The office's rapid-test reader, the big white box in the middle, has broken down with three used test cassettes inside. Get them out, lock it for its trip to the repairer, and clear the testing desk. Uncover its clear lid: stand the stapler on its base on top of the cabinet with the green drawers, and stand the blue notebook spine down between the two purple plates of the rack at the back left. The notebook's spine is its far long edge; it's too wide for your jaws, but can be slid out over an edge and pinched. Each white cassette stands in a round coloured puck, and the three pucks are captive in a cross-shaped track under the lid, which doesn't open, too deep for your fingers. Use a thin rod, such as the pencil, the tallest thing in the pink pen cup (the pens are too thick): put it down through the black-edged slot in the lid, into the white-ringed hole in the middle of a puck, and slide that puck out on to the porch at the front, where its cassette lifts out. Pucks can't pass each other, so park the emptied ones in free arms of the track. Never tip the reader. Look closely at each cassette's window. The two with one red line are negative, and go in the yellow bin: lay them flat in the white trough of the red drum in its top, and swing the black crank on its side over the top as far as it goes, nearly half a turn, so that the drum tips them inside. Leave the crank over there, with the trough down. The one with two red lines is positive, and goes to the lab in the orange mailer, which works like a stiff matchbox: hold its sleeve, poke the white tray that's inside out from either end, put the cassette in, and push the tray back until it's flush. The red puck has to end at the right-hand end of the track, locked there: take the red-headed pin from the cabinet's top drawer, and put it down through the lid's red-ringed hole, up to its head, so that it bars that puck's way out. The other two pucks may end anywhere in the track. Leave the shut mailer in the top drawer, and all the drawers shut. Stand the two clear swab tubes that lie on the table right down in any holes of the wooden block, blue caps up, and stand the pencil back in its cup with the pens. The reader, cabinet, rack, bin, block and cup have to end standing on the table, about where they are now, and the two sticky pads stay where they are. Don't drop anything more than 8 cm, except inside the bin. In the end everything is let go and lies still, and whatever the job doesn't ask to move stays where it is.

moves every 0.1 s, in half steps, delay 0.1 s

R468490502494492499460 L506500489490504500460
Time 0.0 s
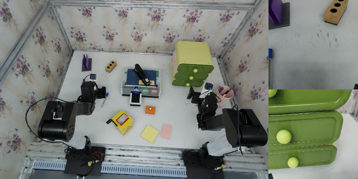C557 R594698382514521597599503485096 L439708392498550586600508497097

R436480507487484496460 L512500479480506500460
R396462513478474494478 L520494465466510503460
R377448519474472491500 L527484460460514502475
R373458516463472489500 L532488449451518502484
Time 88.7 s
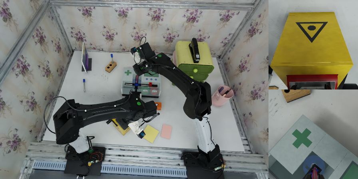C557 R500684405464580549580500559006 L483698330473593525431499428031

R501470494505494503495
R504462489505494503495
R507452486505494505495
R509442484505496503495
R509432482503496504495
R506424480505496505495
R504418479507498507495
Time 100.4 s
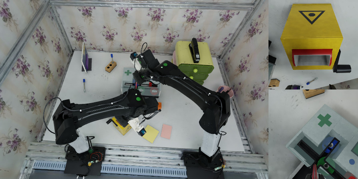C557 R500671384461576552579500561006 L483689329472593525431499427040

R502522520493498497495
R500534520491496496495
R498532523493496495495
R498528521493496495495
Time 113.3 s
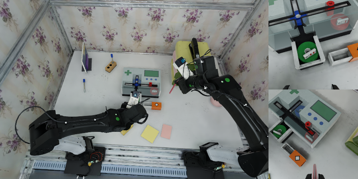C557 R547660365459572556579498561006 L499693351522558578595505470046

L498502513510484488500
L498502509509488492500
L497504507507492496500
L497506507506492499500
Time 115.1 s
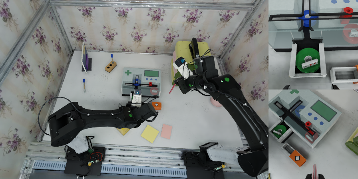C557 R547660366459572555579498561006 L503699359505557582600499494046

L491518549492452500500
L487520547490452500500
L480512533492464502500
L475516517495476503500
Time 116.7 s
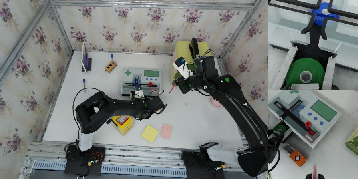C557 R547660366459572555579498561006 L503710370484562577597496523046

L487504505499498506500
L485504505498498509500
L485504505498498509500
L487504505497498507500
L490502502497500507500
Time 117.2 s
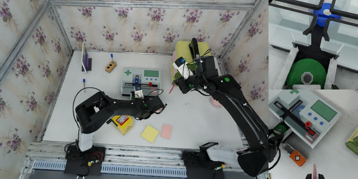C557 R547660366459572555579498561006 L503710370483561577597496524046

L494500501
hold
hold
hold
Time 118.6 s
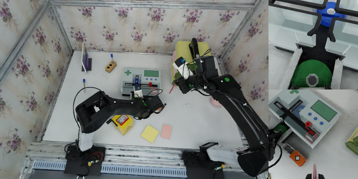C557 R547660366459572555579498561006 L501711370481562576597500524030

L536412489502516498490
L559432480501528496490
L574466475501538496490
L581504467498544500490
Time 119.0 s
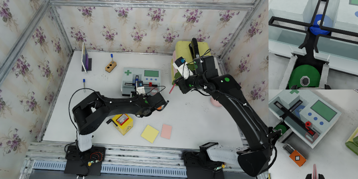C557 R547660366459572555579498561006 L506702370486561578598499518030

L580520470498542498490
L567520476497534496490
L553530481495526497490
L542540483495520497490
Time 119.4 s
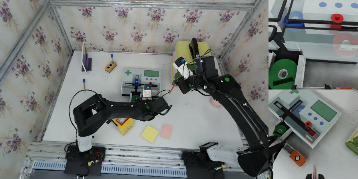C557 R547660366459572555579498561006 L515703367499559580600500501030

L532540485493516497490
L525540485493512497490
L522532487495510495490
L520532488495508495490
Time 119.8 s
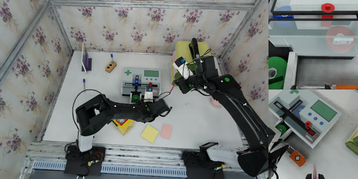C557 R547660366459572555579498561006 L517707367502560580600501497030

L518528486495508497490
L518528486495508497490
L518528486495508497490
L516532487493508497490
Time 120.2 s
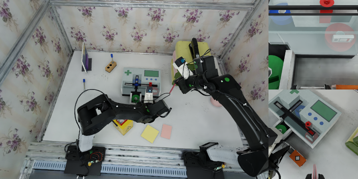C557 R547660366459572555579498561006 L517709367503559580600500496030

L516532487493508497490
L516526487493508497490
L514520487493508497490
L511522485494506499490
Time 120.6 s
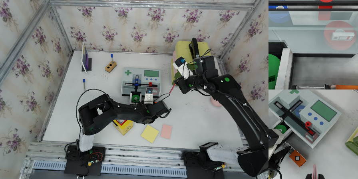C557 R547660366459572555579498561006 L518711367504559581600499496030

L511522485494506499490
L511520485494506499490
L509520486492506500490
L505520487492506502490
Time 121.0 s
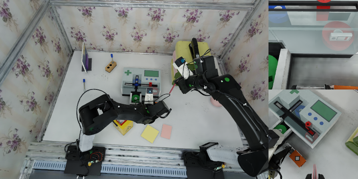C557 R547660366459572555579498561006 L519711367505559581600498495030

L504518487492506502490
L502518487493504504490
L502518489493504504490
L500518490493504504490
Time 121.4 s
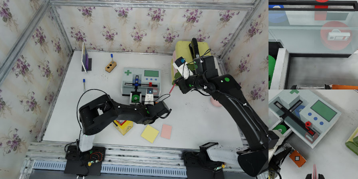C557 R547660366459572555579498561006 L519711367506558581600497495030

L498516492495504503490
L498516492495504503490
L498516492495504503490
L498514492495502503490
L498514492495502503490
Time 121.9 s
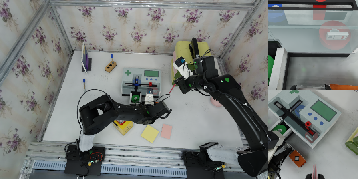C557 R547660366459572555579498561006 L519711367506558581600497495030

L498514492495502503490
L498514492495502503490
L498514492495502503490
L498514492495502503490
L498514492495502503490
L498514492495502503490
L498514492495502503490
L498500492495502503490
L496488493495502503490
L498484488495508505490
L497480484495514503490
L497480486495514503490
L494474493500508502490
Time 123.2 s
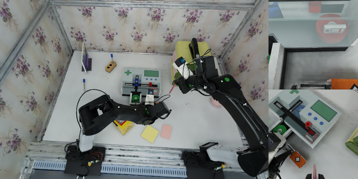C557 R547660366459572555579498561006 L519714364508563577599499490030

L502452512509500494490
L499452515511498494490
L499452516513496493490
L497452517513496493490
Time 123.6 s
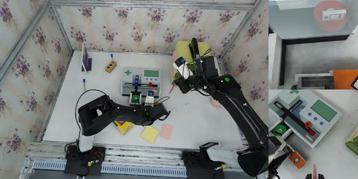C557 R547660366459572555579498561006 L519715362510566575599501486030

L497456517513494493490
L498456519513494493490
L500460518513492493490
L499470516511494494490
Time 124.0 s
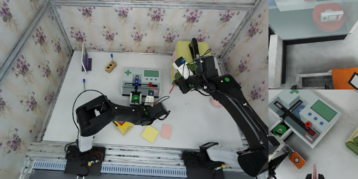C557 R547660366459572555579498561006 L519713362511565575599500485030

L501478514509494496490
L504484511507496496490
L506488507505498497490
L507490507
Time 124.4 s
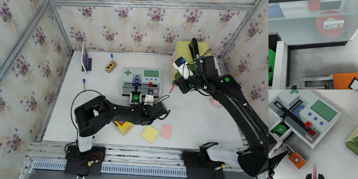C557 R547660366459572555579498561006 L519710363510563577599501487030

L509494504
L507496503
L506498501
hold
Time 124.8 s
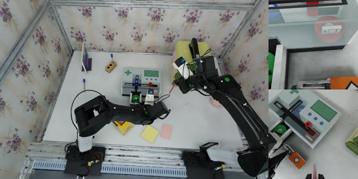C557 R547660366459572555579498561006 L519709364511561578599499487030

hold
L500504498
L500504498
L500504498
L499510496
L501516494
L501516496
L499522496
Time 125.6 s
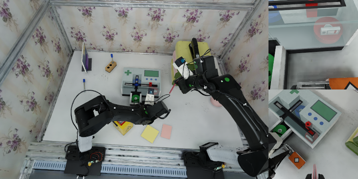C557 R547660366459572555579498561006 L520709364511561579599499487030

L497528496
L497534496
L495540495
L491542496497498505490
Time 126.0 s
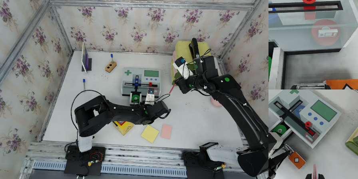C557 R547660366459572555579498561006 L521708364512560579599497487030

L489540494497498507490
L488536492495498507490
L488534492495498507490
L488534492495498507490
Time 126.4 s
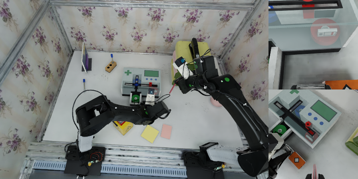C557 R547660366459572555579498561006 L521709364513560579599496487030

L488534492495498507490
L489530494497498505490
L491520494
L495508497
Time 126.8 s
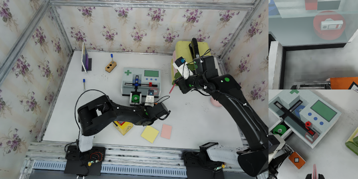C557 R547660366459572555579498561006 L520713364510562578599499488030

hold
L502496502
hold
hold
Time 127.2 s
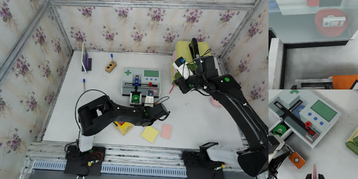C557 R547660366459572555579498561006 L520714363510562578599499488030

hold
L500498500500500500514
L500500500500500502511
L500500500500502502509
hold
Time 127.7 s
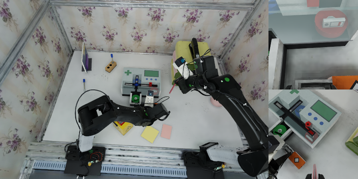C557 R547660366459572555579498561006 L520714363510561578599499488041

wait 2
L494472499
L487442496
L481414496498504500500
L468408492500508498500
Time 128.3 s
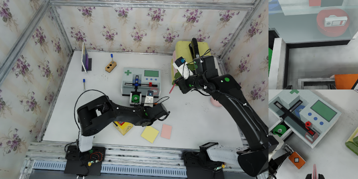C557 R547660366459572555579498561006 L518712363509562578599501488041

L457418488499514496500
L445446480498518498500
L434468477495520503500
R470504504 L447474482495518503500
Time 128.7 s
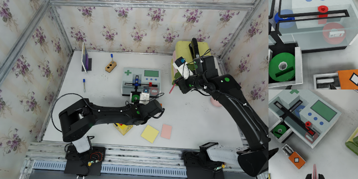C557 R547660366459572555579498561006 L511700360514560579598499483041

R440508506498498500495 L460474484494518501500
R415510511 L467476486494516499500
R429504512 L473484487494514499500
R434500517501506506495 L471484488494514499500
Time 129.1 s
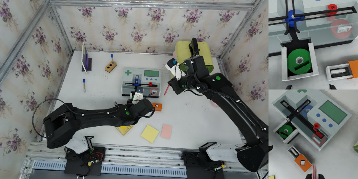C557 R538662365458574552577499564006 L504697358519561577597500476041

R433498520503508505495 L471482486496514499500
R417498523503508505495 L464480485496514499500
R432498518501506506495 L473482487496512499500
R435500519501508506495 L473482487496512499500
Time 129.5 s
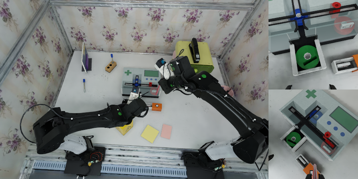C557 R526664367458575551576499565006 L499695356522562576596500472041

R432498518501510506495 L471486486496514501500
R416500521501508506495 L462484481494516501500
R431500514501506504495 L473484485496514499500
R438514517498506502495 L468482482496516499500
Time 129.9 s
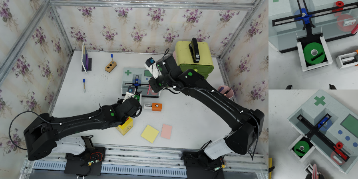C557 R515666369457575550577501564006 L494692355525562575595500468041

R438522519498508498495 L459484480494518501500
R448520517498506498495 L463488481494516501500
R447530513498504498495 L470484482496516499500
R459532510498506498495 L480492482494516501500
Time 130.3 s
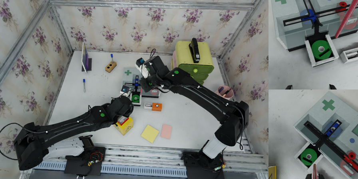C557 R506670371459577549577501563006 L488689353529562573593500464040

R466520511 L482498483494512501500
R469522508 L482494483494512501500
R477522507 L480492484496512499500
R483516506 L481492486496510499500
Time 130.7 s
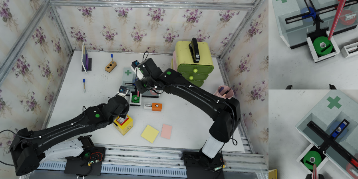C557 R502674372461578548578501562006 L485688352530563571592500460040

R484524503 L481490486498512498500
R488534500 L485492485496512499500
R492538500497502496495 L483494487496512499500
R494534499 L491494487495510497500
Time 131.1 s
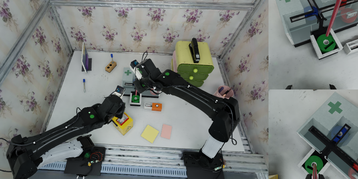C557 R500674373459576550578501562006 L481687351532563571591501458040

R496530499 L493494487495510497500
R496526499 L493494485497512496500
R496528499497502496495 L487492486497510496500
R496530499495502497495 L487490488499510496500
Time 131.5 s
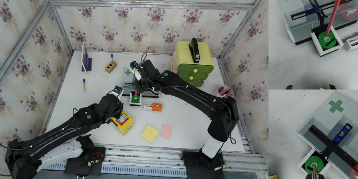C557 R499676373460577550578501562006 L479686350533564569590500456040

R497528496495502495495 L494492489497510496500
R497524496 L500496490498508498500
R497518496 L504498491497508496500
R499516496 L505496493497506496500
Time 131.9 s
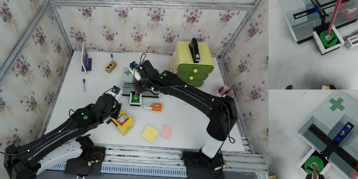C557 R499678373460578549578501562006 L477686349534564569589501455040

R499516496 L505494493499506496500
R499514496 L505494495499506496500
R499514496 L503492495499504496500
R499512496 L502494498
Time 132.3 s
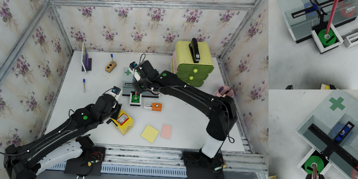C557 R499678373461578549579501562006 L478686348535565568588500453040

R502508498 L502496500
R502506498 L502496502
R504506499 L500494502
R504506499 L500494502
